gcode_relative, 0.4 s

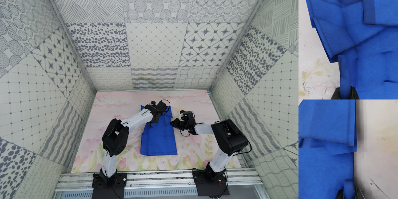R 365 -129 19, 50 53 -68, -8 -76 -65, 11. L 366 57 107, 46 16 -88, -9 -97 -22, 11. Camera -97 77 890, 64 -3 -77, -3 -100 1

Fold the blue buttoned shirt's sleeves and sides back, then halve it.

T1 G91 G1 X0.1 Y0.8 Z-0.7 A1.0 B0.5 C-0.3 S0.0
T2 G91 G1 X-0.4 Y-26.6 Z-42.0 A3.2 B-0.4 C-0.3 S0.0
